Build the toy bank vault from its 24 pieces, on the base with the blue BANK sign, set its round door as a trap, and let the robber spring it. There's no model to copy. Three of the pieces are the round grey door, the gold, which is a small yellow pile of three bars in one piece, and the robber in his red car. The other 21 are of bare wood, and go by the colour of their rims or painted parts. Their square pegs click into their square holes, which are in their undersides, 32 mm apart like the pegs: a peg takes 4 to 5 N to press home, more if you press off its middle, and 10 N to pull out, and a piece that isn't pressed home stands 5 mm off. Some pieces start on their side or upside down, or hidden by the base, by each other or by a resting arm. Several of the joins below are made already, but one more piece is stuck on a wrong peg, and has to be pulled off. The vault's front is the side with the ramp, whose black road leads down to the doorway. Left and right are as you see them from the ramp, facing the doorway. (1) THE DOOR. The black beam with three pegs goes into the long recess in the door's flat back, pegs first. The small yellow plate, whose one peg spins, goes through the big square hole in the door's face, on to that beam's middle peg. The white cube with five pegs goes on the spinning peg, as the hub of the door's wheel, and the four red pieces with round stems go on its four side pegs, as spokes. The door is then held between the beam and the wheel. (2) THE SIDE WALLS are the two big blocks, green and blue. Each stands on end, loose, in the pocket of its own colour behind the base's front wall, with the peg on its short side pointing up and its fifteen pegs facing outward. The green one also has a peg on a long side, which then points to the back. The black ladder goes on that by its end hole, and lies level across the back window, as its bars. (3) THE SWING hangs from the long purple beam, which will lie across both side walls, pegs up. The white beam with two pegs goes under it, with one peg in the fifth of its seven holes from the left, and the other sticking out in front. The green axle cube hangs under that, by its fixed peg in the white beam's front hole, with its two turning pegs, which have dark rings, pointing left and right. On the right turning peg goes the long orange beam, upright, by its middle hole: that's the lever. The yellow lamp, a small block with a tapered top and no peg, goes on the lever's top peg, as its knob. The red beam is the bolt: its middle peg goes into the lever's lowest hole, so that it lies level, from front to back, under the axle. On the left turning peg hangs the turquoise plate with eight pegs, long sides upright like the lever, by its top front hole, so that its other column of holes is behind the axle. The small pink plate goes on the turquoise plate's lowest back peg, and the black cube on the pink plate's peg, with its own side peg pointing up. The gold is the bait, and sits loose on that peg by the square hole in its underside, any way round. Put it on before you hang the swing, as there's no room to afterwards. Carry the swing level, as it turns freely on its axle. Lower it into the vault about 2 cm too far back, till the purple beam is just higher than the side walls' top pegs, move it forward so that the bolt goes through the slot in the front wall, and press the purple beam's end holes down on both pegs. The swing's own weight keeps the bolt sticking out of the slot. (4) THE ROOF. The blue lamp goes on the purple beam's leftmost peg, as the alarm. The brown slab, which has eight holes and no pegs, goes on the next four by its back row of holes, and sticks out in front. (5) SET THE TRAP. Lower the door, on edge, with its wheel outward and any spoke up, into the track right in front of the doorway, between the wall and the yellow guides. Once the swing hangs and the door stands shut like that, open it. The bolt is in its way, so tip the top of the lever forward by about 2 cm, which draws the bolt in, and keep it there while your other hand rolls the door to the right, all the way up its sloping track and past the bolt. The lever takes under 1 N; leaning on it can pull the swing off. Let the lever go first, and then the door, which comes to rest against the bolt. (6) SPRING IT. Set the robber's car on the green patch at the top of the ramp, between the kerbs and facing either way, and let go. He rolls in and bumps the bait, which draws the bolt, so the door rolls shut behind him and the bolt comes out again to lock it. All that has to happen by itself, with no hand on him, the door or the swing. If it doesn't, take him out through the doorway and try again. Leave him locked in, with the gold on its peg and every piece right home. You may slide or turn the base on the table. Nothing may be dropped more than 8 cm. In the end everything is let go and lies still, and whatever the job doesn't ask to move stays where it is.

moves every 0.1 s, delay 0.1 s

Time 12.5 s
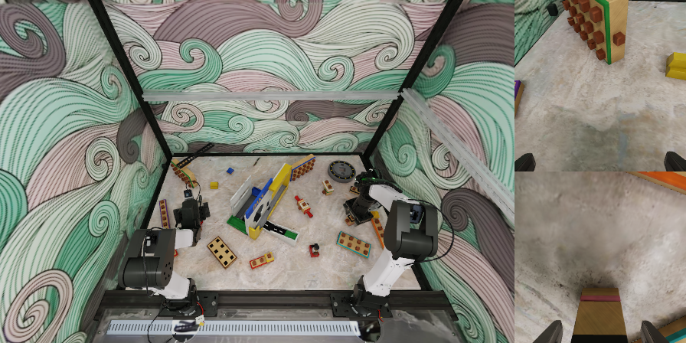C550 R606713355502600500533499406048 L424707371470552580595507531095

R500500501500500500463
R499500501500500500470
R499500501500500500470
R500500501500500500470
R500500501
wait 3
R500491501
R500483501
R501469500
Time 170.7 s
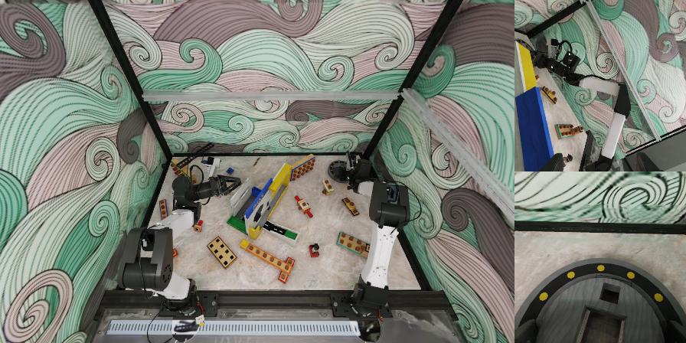C550 R616711432497548587600500503093 L485649361597491524503411455053

R500502499500500500460
R500502499500500500460
R500502499500500500460
R500502499
R500502499
R500502499
R500502499
R500502499
R500502499
R500502499
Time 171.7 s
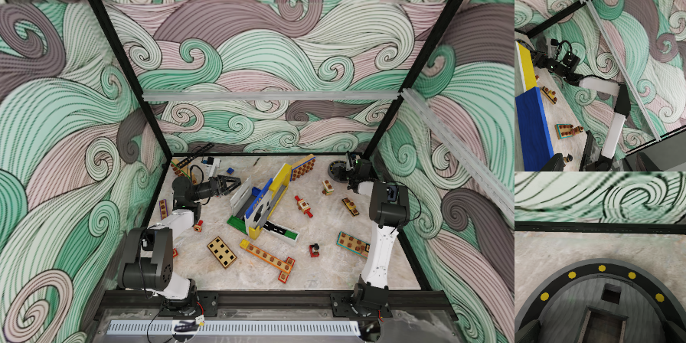C550 R616711432497548588600500503090 L485649361597491524503411455053

R500502499
R500502499
R500502499
R500502499
R500502499
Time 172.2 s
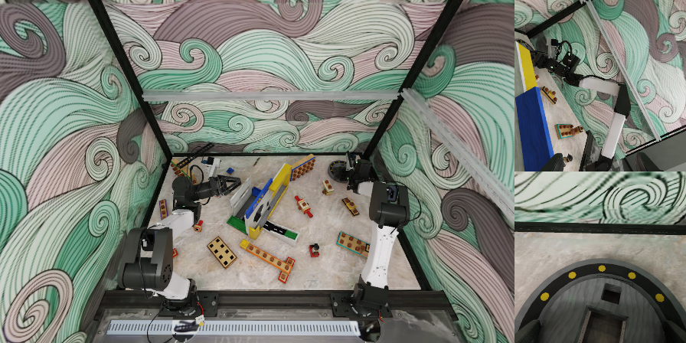C550 R616711432497548588600500503090 L485649361597491524503411455053

R500502499
R500493499
R500484500
R500469500
R500455500
R502436496500499499490
R503418494
R504421498505498498490
R505424505510499497490
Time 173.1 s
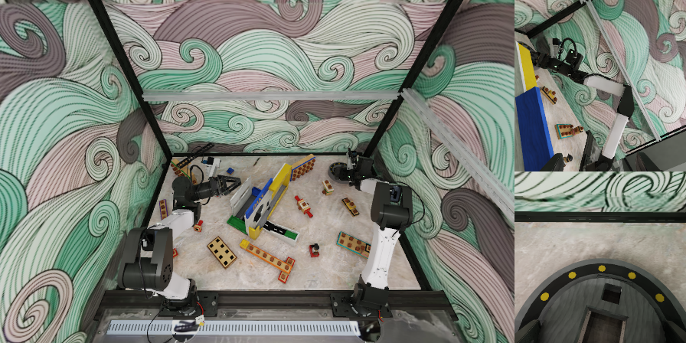C550 R615710428496558582600503503090 L485649361597491524503411455053

R506426512514499497490
R506427515516499497490
R507427515517499497490
R506427515517499497490
R506427516517499497490
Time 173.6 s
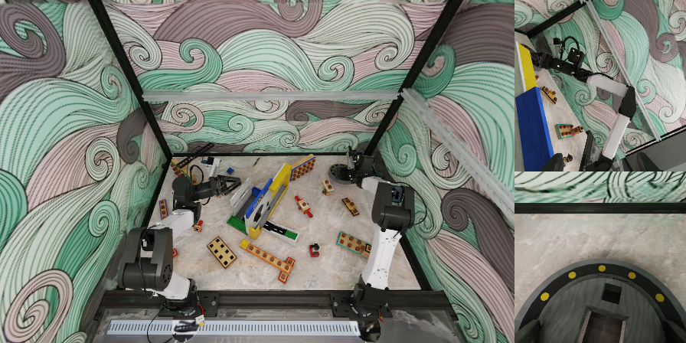C550 R614709427495561579600503503090 L485649361597491524503411455053

R506427516517499497490
R506427515518499497490
R506427516518499496490
R506427516518499496490
R506427516518499496490
R507427515518499497490
R500500500500500500490
R500500500
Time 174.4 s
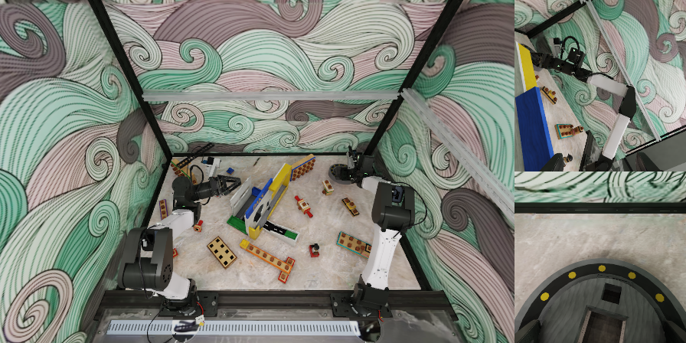C550 R614709426495562578600503504090 L485649361597491524503411455053

R501498501
R503497501
R502498501
R501499500
R499500500
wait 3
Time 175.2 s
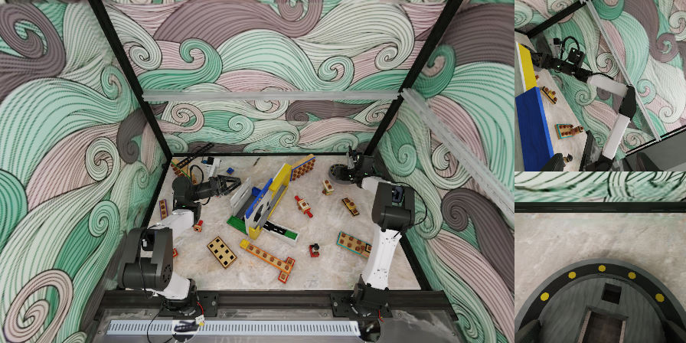C550 R614709426495562579600503504090 L485649361597491524503411455053

hold
hold
hold
hold
R500494499
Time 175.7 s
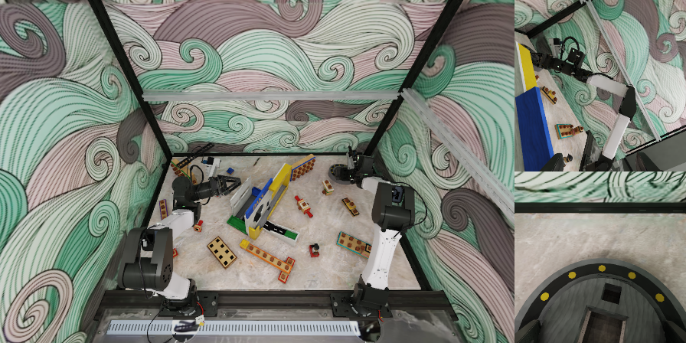C550 R614709426495561579600503504090 L485649361597491524503411455053

R500489498502500500490
R500483497503500500490
R501478497505500499490
R501473496505500499490
R501467497507500499490
R502462499508500499490
R503457501510500499490
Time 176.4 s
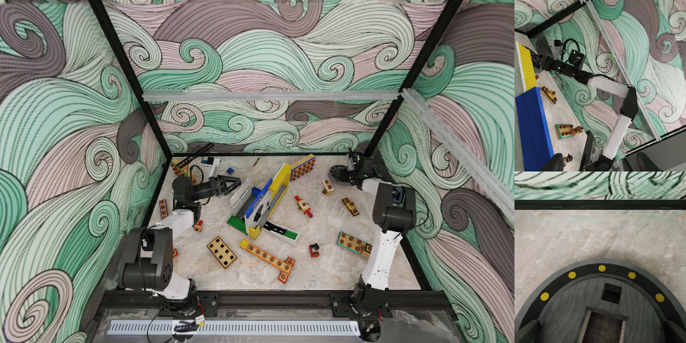C550 R614709424495561579600503504090 L485649361597491524503411455053

R503452503512500499490
R503447504513500498490
R503441506515500498490
R503436508517500498490
R504433509518500498490
